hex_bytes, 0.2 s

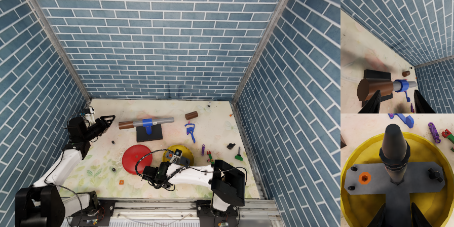R 40 815 290, 27 76 60, 91 -1 -41, 35. L -305 668 490, 48 27 83, 54 -84 -5, 45. Camera 899, 1 78 63, 100 -2 0

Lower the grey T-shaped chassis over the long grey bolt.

8008148027FB7F88018408008008008008008007F1
